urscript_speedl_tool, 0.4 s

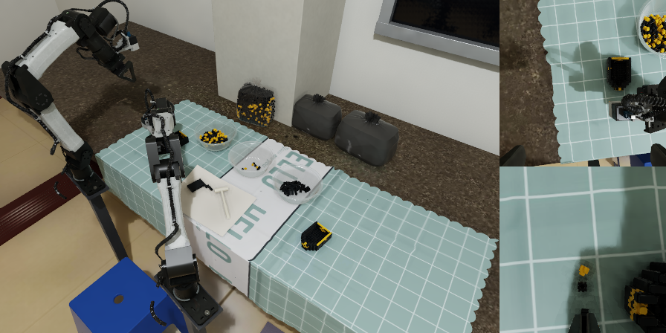R -358 887 1045, -36 87 34, 69 0 72, 4. L -443 611 1126, 33 89 31, 71 -2 -70, 94. Camera 921, 0 69 73, 100 0 0

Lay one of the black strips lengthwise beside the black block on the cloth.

speedl(in_tool([-0.016, 0.001, 0.017, 0.01, -0.04, 0.02]), a=5) # right
rq_move(255) # right
speedl(in_tool([0.000, 0.000, 0.000, 0.00, 0.00, 0.00]), a=5) # left
rq_move(0) # left
